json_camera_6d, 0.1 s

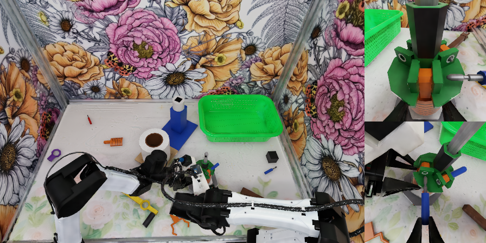R 74 236 764, 5 -9 99, 96 -28 -7, 10. L 50 207 861, 92 9 37, 19 75 -64, 43. Camera 876, 0 -65 -76
{"right": {"position": [0.074, 0.236, 0.764], "rotation": [-0.285, -0.956, -0.075, 0.957, -0.280, -0.074], "gripper": 0.010}, "left": {"position": [0.050, 0.207, 0.861], "rotation": [0.334, -0.661, -0.672, 0.186, 0.745, -0.640], "gripper": 0.043}}

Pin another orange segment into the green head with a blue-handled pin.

{"right": {"position": [0.074, 0.233, 0.765], "rotation": [-0.275, -0.959, -0.076, 0.960, -0.270, -0.072], "gripper": 0.000}, "left": {"position": [0.049, 0.206, 0.860], "rotation": [0.334, -0.661, -0.672, 0.186, 0.745, -0.640], "gripper": 0.000}}
